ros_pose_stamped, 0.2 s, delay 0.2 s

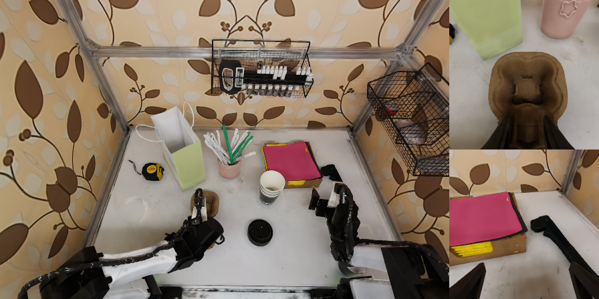R 332 -311 98, 95 -14 -27, -14 -99 1, 94. L 246 150 76, 79 -2 -61, -2 -100 0, 36. Camera -90 65 887, 62 1 -78, 1 -100 0
right_pose: {position: {x: 0.3320, y: -0.3109, z: 0.0982}, orientation: {x: 0.796, y: -0.055, z: 0.601, w: 0.045}}
right_gripper: {position: 0.0944}
left_pose: {position: {x: 0.2456, y: 0.1500, z: 0.0761}, orientation: {x: 0.896, y: -0.009, z: 0.443, w: 0.004}}
left_gripper: {position: 0.0363}

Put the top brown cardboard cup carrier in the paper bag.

left_pose: {position: {x: 0.2457, y: 0.1484, z: 0.0752}, orientation: {x: 0.897, y: -0.013, z: 0.441, w: 0.006}}
left_gripper: {position: 0.0358}
